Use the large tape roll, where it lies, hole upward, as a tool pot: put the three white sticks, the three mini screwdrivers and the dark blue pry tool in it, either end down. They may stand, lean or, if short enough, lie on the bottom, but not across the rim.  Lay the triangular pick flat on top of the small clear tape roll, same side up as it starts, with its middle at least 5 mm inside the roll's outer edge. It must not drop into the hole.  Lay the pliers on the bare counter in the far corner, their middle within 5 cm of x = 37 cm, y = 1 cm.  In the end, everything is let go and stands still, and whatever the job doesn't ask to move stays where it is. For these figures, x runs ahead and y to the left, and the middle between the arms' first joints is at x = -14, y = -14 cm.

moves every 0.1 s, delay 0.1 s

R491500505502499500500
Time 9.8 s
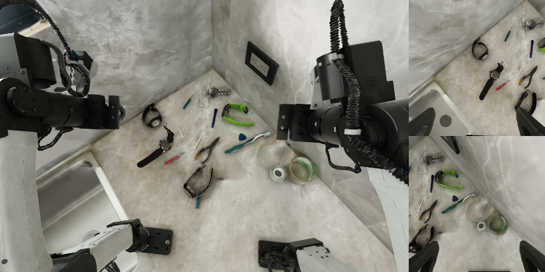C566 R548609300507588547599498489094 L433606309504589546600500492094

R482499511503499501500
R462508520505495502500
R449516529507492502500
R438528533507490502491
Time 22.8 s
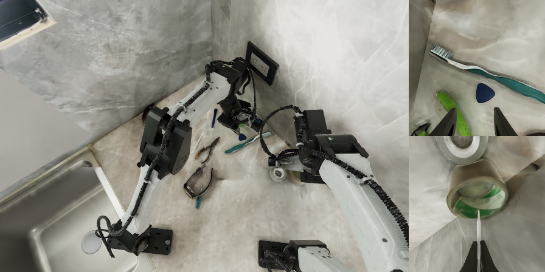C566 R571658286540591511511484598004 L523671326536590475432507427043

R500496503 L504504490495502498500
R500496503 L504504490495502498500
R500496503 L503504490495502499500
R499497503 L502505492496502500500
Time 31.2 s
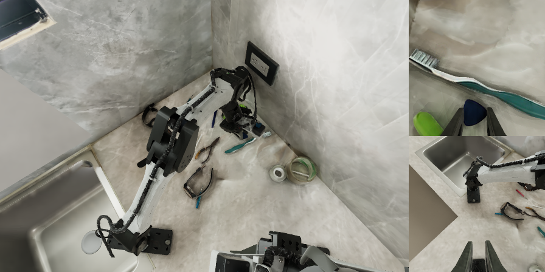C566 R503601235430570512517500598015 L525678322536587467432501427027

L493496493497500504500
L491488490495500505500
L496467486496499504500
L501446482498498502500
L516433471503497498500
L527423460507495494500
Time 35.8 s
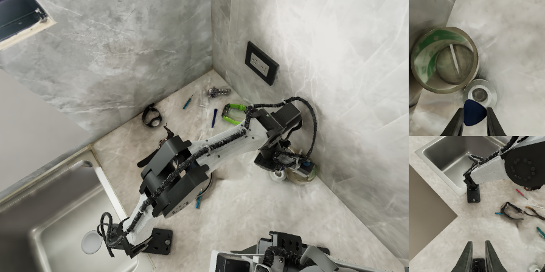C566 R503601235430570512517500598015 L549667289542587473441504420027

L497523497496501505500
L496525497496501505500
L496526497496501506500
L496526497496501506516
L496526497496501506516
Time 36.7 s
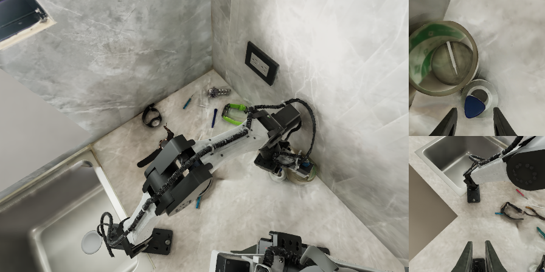C566 R503601235430570512517500598015 L549669289540587472441502420042

L498505499
hold
L496489499499500501500
L493481498498500503500
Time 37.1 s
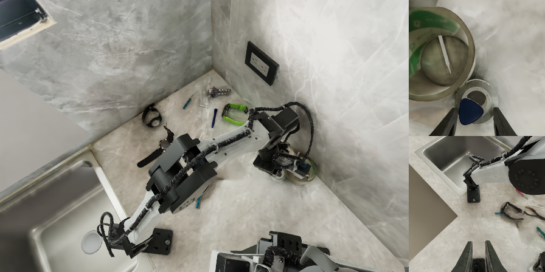C566 R503601235430570512517500598015 L548673289537588470440498420042

L484465507499494503500
L475452516501488502500
L457454526503477503500
L445454534506468503500
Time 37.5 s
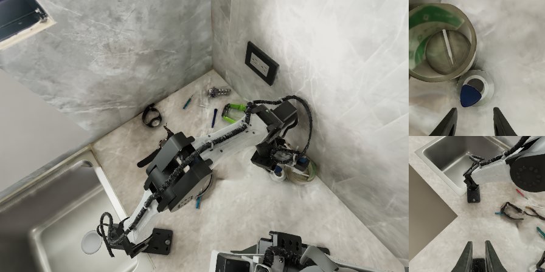C566 R503601235430570512517500598015 L544668292536589471445495417042

L435464535506463505500
L434476538506461506500
L437486542505461507500
L438490545506460507500
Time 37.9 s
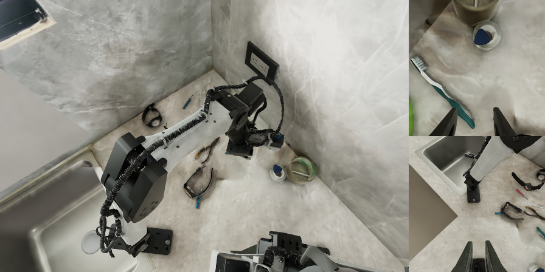C566 R503601235430570512517500598015 L523659302536592485477493403042

L442490551507461507495
L444489553508461507495
L448489557508461507494
L450489560508461508500
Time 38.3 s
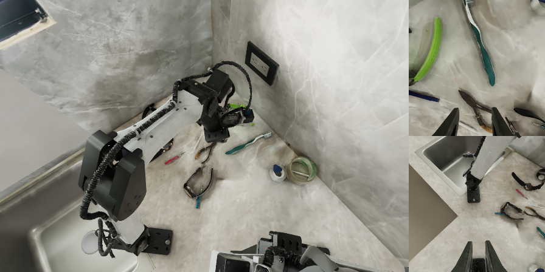C566 R503601235430570512517500598015 L503659316529596499516494401037

L455489566508461508500
L458494568507460509500
L459505565503460511500
L459511561500459512500
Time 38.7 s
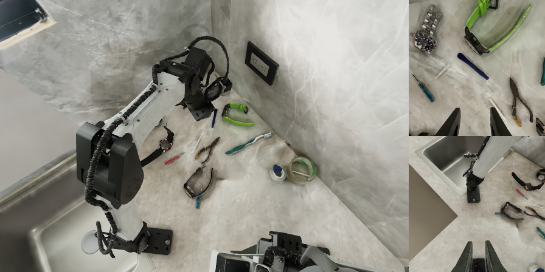C566 R503601235430570512517500598015 L492655335523596515547503412035

L463511562502460510500
L465511561504461509500
L472521547505469507500
L479531535504477505500
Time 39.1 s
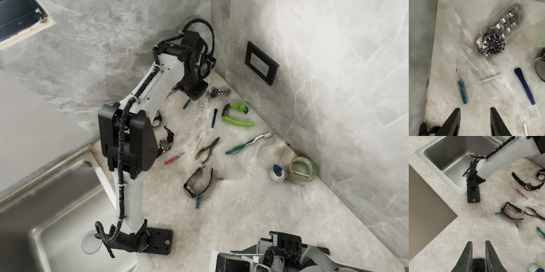C566 R503601235430570512517500598015 L481660359507597523577509437035

L485532517502486505500
L490526513502491503500
L493512513504494502500
L495506511505495502500
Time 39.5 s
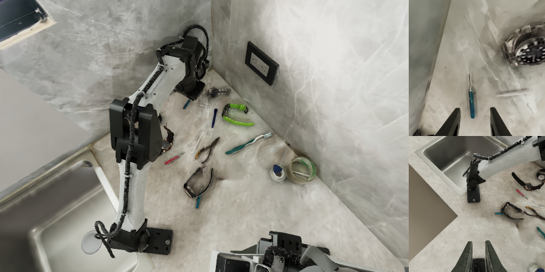C566 R503601235430570512517500598015 L477669362501598520583510446035

L496505510505495502500
L497505509505496502500
L497505508504496502500
L497505507504496502500
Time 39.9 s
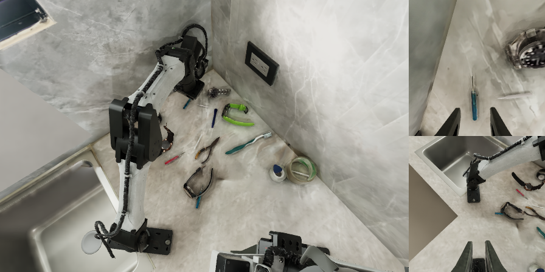C566 R503601235430570512517500598015 L477669363500598521584511447035

L497503507503497502500
L498503505502498501500
L499501503
hold
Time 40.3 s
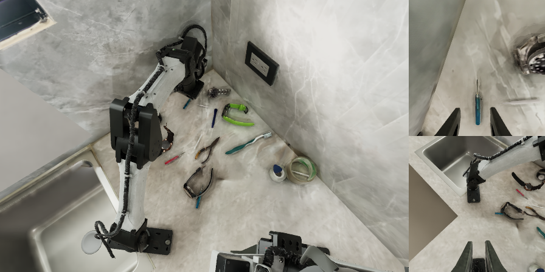C566 R503601235430570512517500598015 L476670365498597524585514450035

hold
L500502499
L500502498
L500502498
hold
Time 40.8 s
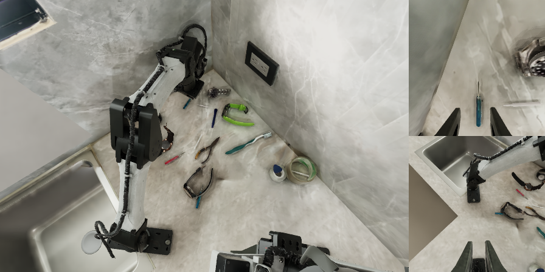C566 R503601235430570512517500598015 L476670365498597525586514450035

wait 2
L500501499
L499503499
L497507497
L496510497499501500500
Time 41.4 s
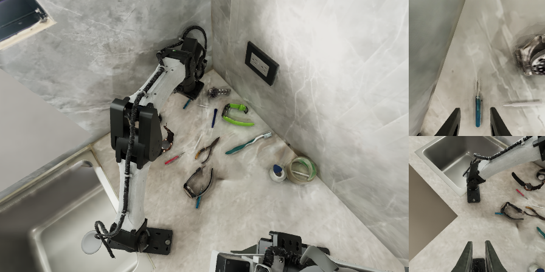C566 R503601235430570512517500598015 L476671364498597524586514450035

L496510497498501500500
L497505500499501500500
L499506501
L499509499498501500500
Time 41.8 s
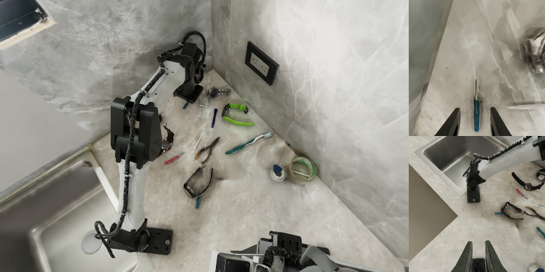C566 R503601235430570512517500598015 L474675363497598521586514450035

L499509499
L499508499
L500506499499501500500
L500505500
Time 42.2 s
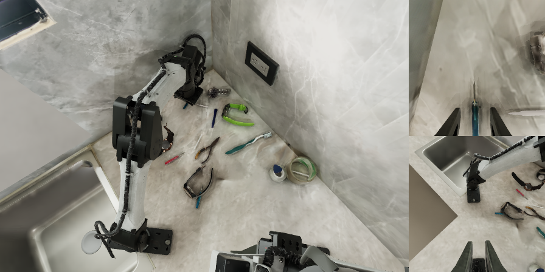C566 R503601235430570512517500598015 L474678362496598519586513450035

L499504500
L500504500
L500504500
L500504500
L499504500
L500504500
L500504500
L500504500
L500504500499501500472
L500504500499501500472
L499504499499501500488
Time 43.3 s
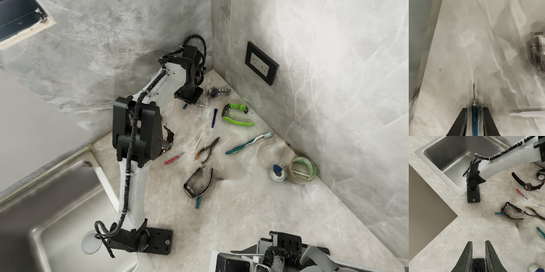C566 R503601235430570512517500598015 L474678362496598519586513450019

L499503500
L499503500
L499503500
L499503500
L499503500
L499495495497501501493
L498486491496501501493
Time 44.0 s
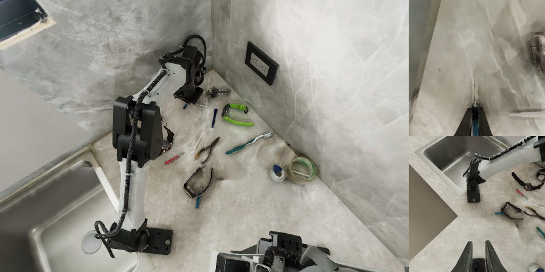C566 R503601235430570512517500598015 L474678362496598519586513450008

L507465488498502499493
L516443486502503497493
L533431474508509491493
L546422463514515485493
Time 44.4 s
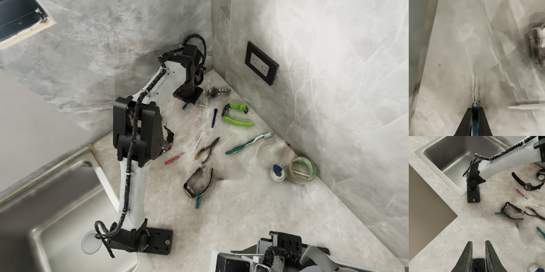C566 R503601235430570512517500598015 L474677361495599516585512449008

L559420447517520481493
L566423447520523478493
L568435449519523477493
L567447448516523477493
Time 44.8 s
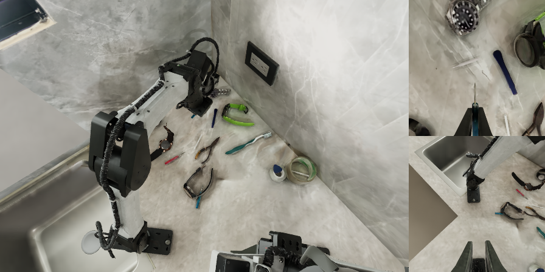C566 R503601235430570512517500598015 L487663341511597521576506435008

L569453449514523477493
L571454449514523476493
L576452452514523475493
L578450453514523474493
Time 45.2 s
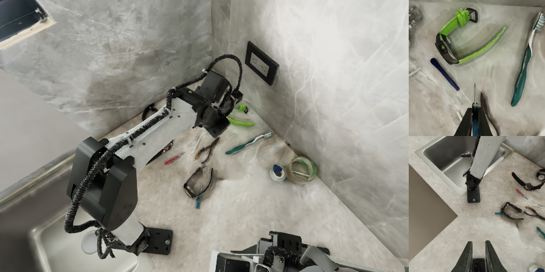C566 R503601235430570512517500598015 L505659322531593522559500419008

L581450457513523473493
L581451458512523473493
L582451461510524473493
L583452462509525472493
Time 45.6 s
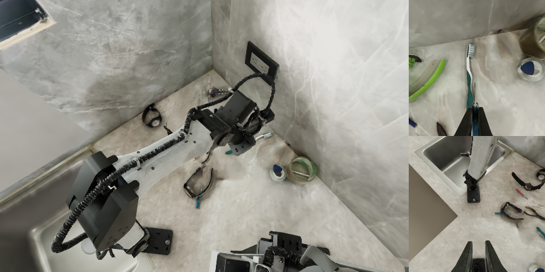C566 R503601235430570512517500598015 L527655308551584518538497407008

L585456464508526473493
L588460467508527473493
L587462470508527472493
L583462470508528471493
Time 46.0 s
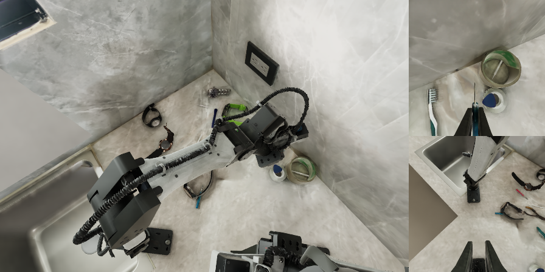C566 R503601235430570512517500598015 L550653297568574505514495401008

L565475476507522475493
L549487481506517479493
L531492484504511486493
L521492486503507490493
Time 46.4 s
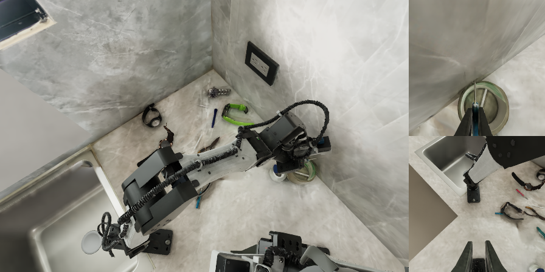C566 R503601235430570512517500598015 L566658292577564494495496400008

L515484488503506491493
L513479489503505491493
L511478490502504492493
L509479490502504493493
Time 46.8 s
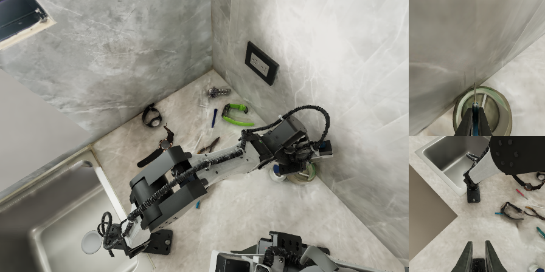C566 R503601235430570512517500598015 L568660291578562493493497400008

L509480490502504493493
L509480490502504493493
L507481491501504494493
L505484494501503495493
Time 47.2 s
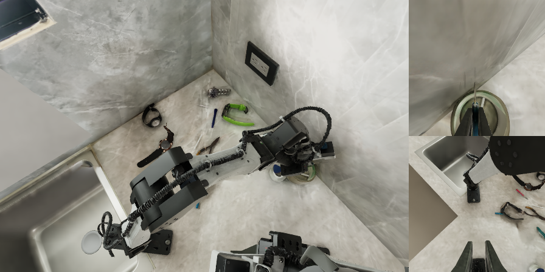C566 R503601235430570512517500598015 L570659289579560491491498400008

L502486498501501496493
L501487500501500497493
L500489501
L500489501
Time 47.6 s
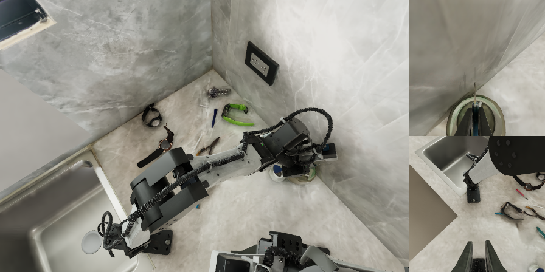C566 R503601235430570512517500598015 L571658288581558490489498401008

L500489501
L500490501
L500494501
L499498501
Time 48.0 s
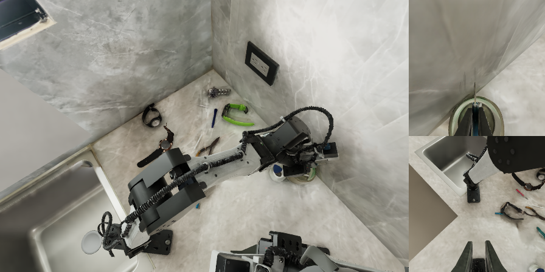C566 R503601235430570512517500598015 L571656288581557490489499401008

hold
L499502501
L499502501
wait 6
L502507500501500499493
L505512500
L502522500
L500531501
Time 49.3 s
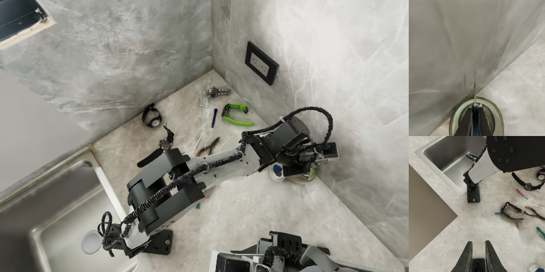C566 R503601235430570512517500598015 L571655288582556491489500401008

L497537500
L497537500499500503493
L500531501499500503514
L501526501499500503513
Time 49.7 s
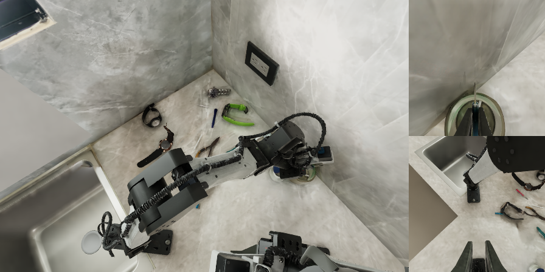C566 R503601235430570512517500598015 L570659287583555491489500401008

L501524500499500503510
L500524500498500503500
L500525501498500503500
L499525501498500503500
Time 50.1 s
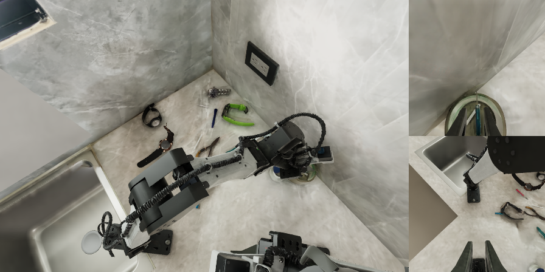C566 R503601235430570512517500598015 L570660288583555491489501401020

L499523499498500503500
L499514498
L499499498499500503500
L498488498498500504500
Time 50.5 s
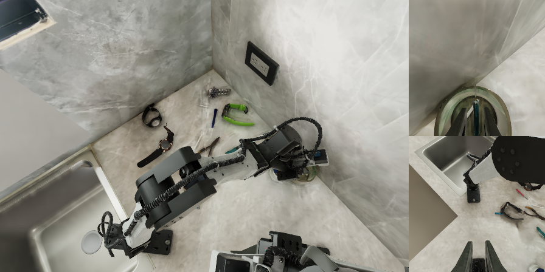C566 R503601235430570512517500598015 L569667287581558490489498401020

L482472501498497508500
L468455505498494510500
L445450510499490513500
L427450517501485515500
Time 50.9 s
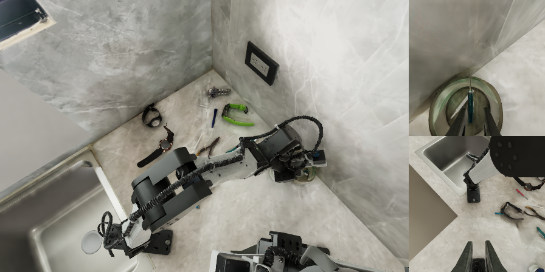C566 R503601235430570512517500598015 L565664286576564489491494401020

L412469519501483518500
L404492515499483523500
R498499507500498500500 L403506510498485525500
R496499513501496500500 L402509508498486524500
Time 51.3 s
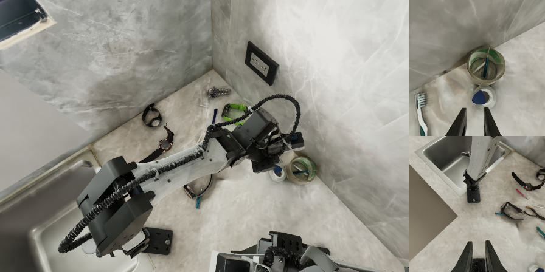C566 R503601235430570513518500598015 L542653293569572501508494401020

R493505532502496499500 L402506507499486523507
R489510542503493497500 L403504507499487522507
R483521557503493494500 L404504507500488522506
R479529563502491493500 L405507505499488522500
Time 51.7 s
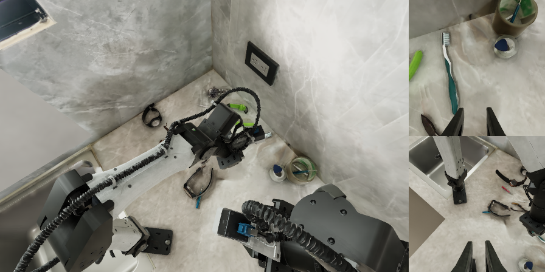C566 R504603250434572521528498596015 L515656299554584509525495403027

R478533567503491494500 L404510504499488522500
R480535570503492495500 L406511503499488522500
R481536571503493495500 L411512504499489522500
R483534571504495496500 L416512505500489521500
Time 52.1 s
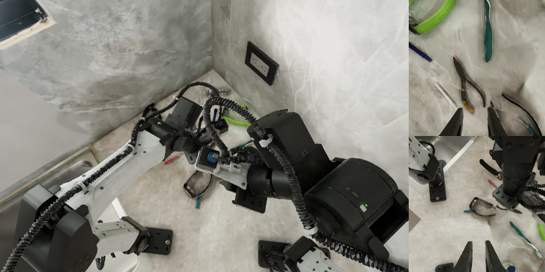C566 R500613270442579519528498596015 L491659304539591516540499408029

R484534572503496495505 L434519502500492518500
R484532574503497495505 L448524498500495514500
R485529576504498495506 L466522492499499510500
R487529577504499494500 L478517493499501507500
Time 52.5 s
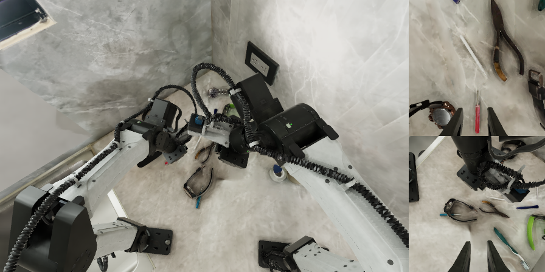C566 R497628295449584517528498596020 L469668307521596518551505414029

R489532576504500493500 L486508496499501505500
R491536575502500492500 L490504497499501504500
R493540572501501491500 L491502497499501504500
R494542571500501490500 L492501495499501504500
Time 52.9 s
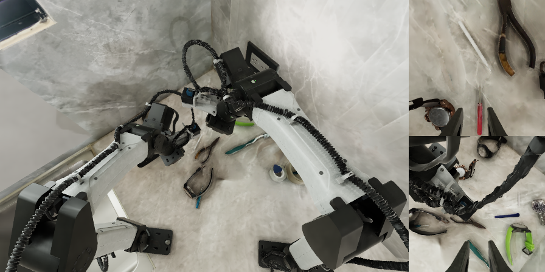C566 R493638320455587519529494596022 L467671307520596518551506414029

R495545570500501490500 L492501494499500504500
R495548568499502490500 L492501494498500504500
R498557556498502490500 L493500494498500504500
R499564546497502491500 L494499495499500503500
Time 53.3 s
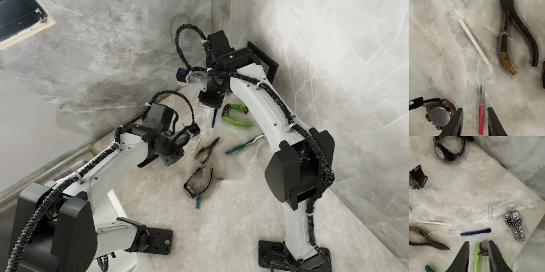C566 R488649346461588525531487594022 L466671307519597518550507414029

R501565528496500492500 L496499495
R502562518496500494500 L497499496
R504550507495499495500 L498498496
R503539505496499497500 L499498497
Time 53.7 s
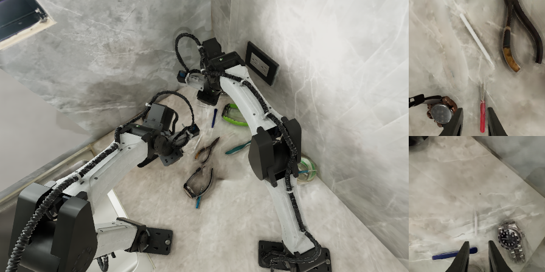C566 R488666356466591524532487594022 L465671306517597518550508414029

R503530503497499498500 L500498498
R503523502 L500498500
R502518501 L501498500
R503519499497499498500
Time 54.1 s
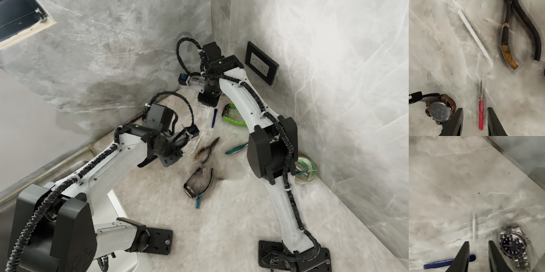C566 R488670357467591523532487594022 L465671306516597517550507414029

R503519498497499498500
R503519497497499498500
R503519497496499498500
R503518497496500498500
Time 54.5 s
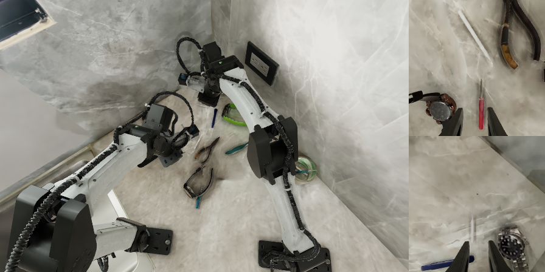C566 R488671357467591524531487594022 L465671306516597518550507414029

R502513497497500498500
R501503498
R500496499
R500495499
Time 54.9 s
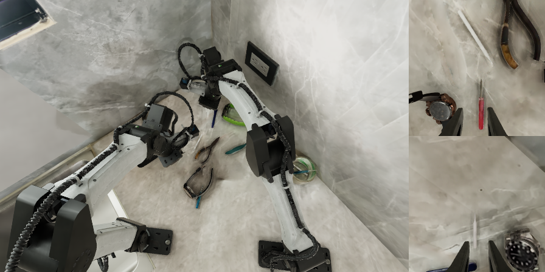C566 R489676357469593521531489595022 L465671306516597518550507414029

R500495499
R500495499
R500495499
R500495499
R500495499
R499495500
R499495500
R499495501
R499496500
R499496501
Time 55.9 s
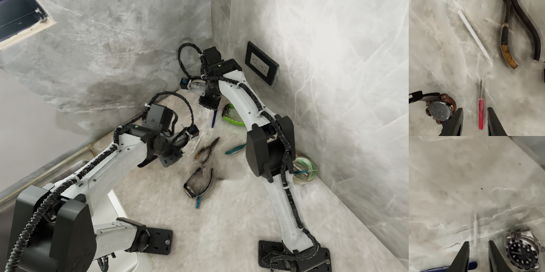C566 R489676356469593521531489595022 L465671306516597518550507414029

R499497501
R499497501
R499497500
R500498500
R500500499500501500500 L499507498497500500500
R500502498499501500500 L497514497495500501500
R500507497497502499500 L497518495493500502500
R501511497496502499500 L496522493491500502500
R501514497496502499500 L496522493491500502500
R501520497496502499500 L496520493492500502500
R501524495495502499500 L498517494493501501500
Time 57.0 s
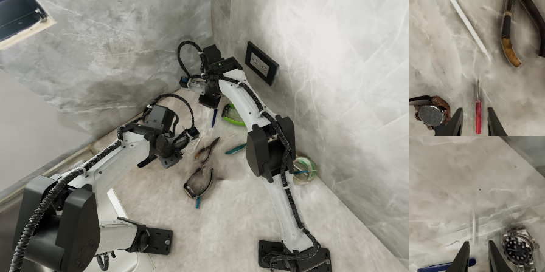C566 R489674357469593521531489594022 L464674304515598513550504414029

R502526495494502498500 L498515495494501501500
R502527495494502498500 L499514496495501501500
R502529494494502498500 L499513496495501501500
R502528495494502498500 L499512497496501501500
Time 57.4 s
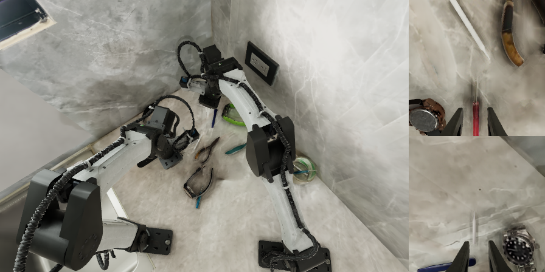C566 R489674357469593521531489594022 L464677303514599510550501414029

R502528495494502498500 L499511498496501500500
R503528495494502498500 L499509498497501500500
R502528495494502498500 L499509498497501500500
R502528495494502498500 L500509498497501500500
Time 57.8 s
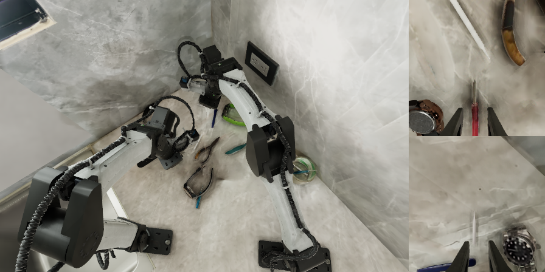C566 R489675357469593521531489594022 L464678303513599508551501414029

R502525495494502499500 L500509499497501500500
R502515497496502499500 L500507499
R501505498 L500505499
R500502498 L500505499
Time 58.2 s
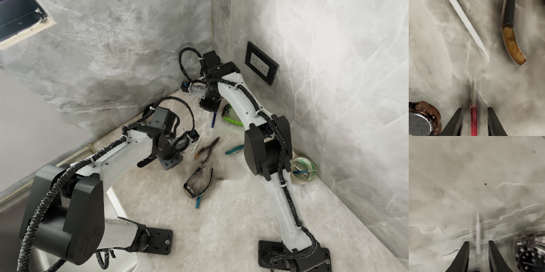C566 R489681356471594517532493594022 L464679303513599507550499414029

R500502498 L500505499
R500502498499500500483 L500505499
R501502499500500500483 L500505499
R501502499500500500492 L500505499
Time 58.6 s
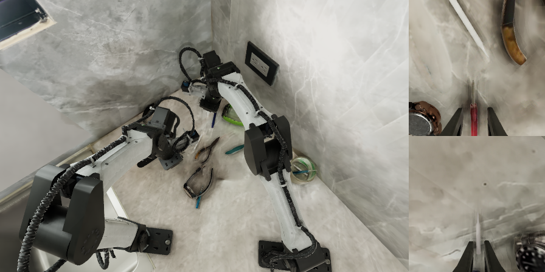C566 R489681356471594517533493594009 L464679303513599507550499414029

R500502498 L500505499
R500502498 L500505499
R500502498 L500505499
R501502498 L500505499
